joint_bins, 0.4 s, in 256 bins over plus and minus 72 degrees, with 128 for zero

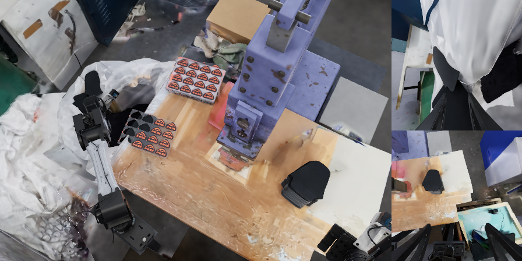R joints -13 76 98 -83 -6 -13, 276 -281 312, 49 -2 -87, 0 -100 2, 95. L joints 59 193 118 41 2 64, 314 745 -291, 46 70 -55, 11 -66 -74, 39. Camera 11 -44 1176, 29 23 -93, 62 -79 0

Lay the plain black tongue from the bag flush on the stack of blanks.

128 128 128 128 128 128 255 128 128 128 128 128 128 107
